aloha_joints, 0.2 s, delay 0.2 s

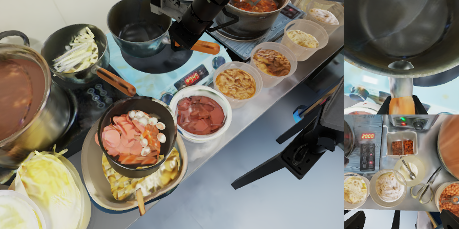R joints -13 75 98 -85 -6 -12, 267 -270 314, 46 2 -89, 2 -100 -1, 92. L joints 20 106 96 -54 2 2, 428 379 177, 42 12 -90, 28 -96 0, 24. Camera 111 665 591, 34 -29 -89, -64 -76 0
[0.341, 1.852, 1.678, -0.935, 0.035, 0.042, 0.26, -0.221, 1.316, 1.703, -1.486, -0.104, -0.208, 1.00]

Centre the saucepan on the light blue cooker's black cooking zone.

[0.341, 1.864, 1.681, -0.921, 0.037, 0.042, 0.00, -0.221, 1.316, 1.703, -1.486, -0.104, -0.208, 1.00]
